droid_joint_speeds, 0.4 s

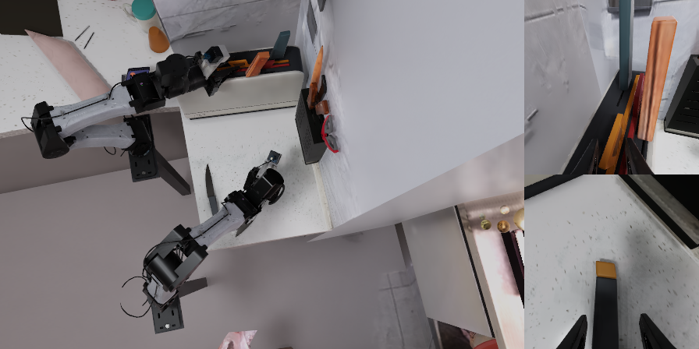R joints 33 112 65 -6 -13 -18, 380 57 49, 38 51 -77, 81 -59 1, 50. L joints 13 52 43 -8 -5 4, 329 318 290, 91 29 -29, 27 -96 -11, 27. Camera 302 -201 1382, 4 19 -98, 98 -20 0

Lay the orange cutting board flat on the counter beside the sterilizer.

[0.10, 0.50, 1.01, -1.20, 0.25, 0.01, 0.47, 0.00, 0.00, 0.00, 0.00, 0.00, 0.00, 0.72]
